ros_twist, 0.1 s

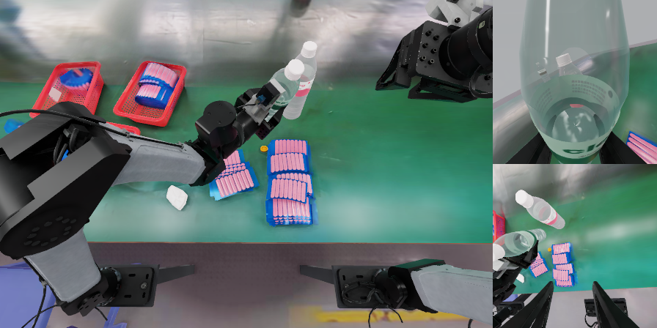R 304 -245 300, 37 9 -93, -18 -97 -16, 55. L 407 -72 161, 73 -68 -1, -65 -69 -32, 53. Camera 58 -6 553, 41 1 -91, 0 -100 -1

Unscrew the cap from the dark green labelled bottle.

right_twist: {linear: {x: 0.036, y: 0.136, z: -0.004}, angular: {x: 0.21, y: 0.11, z: -0.33}}
right_gripper: {position: 0.055}
left_twist: {linear: {x: -0.010, y: -0.005, z: -0.031}, angular: {x: -0.03, y: -0.06, z: 0.00}}
left_gripper: {position: 0.012}
